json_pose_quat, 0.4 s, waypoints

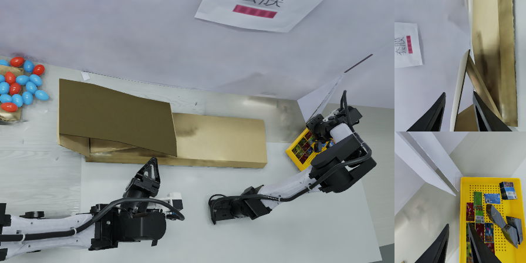R 273 -687 78, 32 -43 -84, -81 -59 0, 32. L 132 20 182, 86 -45 -23, -21 11 -97, 45. Camera -2 204 917, 27 -39 -88, -12 -92 38
{"right": {"position": [0.273, -0.687, 0.078], "rotation": [0.126, 0.857, -0.433, 0.249], "gripper": 0.032}, "left": {"position": [0.132, 0.020, 0.182], "rotation": [0.319, -0.407, 0.672, -0.530], "gripper": 0.045}}

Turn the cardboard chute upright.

{"right": {"position": [0.272, -0.690, 0.079], "rotation": [0.130, 0.851, -0.441, 0.253], "gripper": 0.031}, "left": {"position": [0.134, 0.000, 0.160], "rotation": [0.347, -0.320, 0.718, -0.511], "gripper": 0.044}}
